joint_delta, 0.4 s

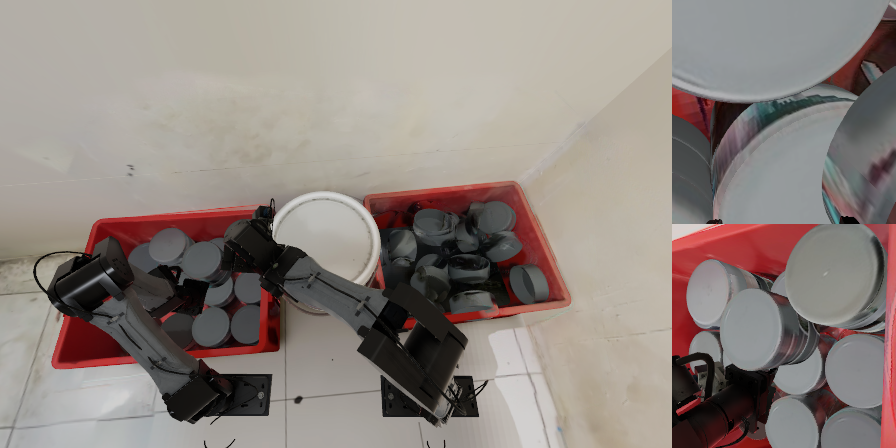R joints 55 114 78 -12 0 55, 303 197 466, 39 54 -75, 12 -83 -54, 91. L joints 40 146 47 23 9 -41, 261 418 166, 28 4 -96, 95 -18 27, 48. Camera 75 -7 1124, 43 -1 -90, 1 -100 2

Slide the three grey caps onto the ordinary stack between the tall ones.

R500500500500500500501 L428487470549421303501
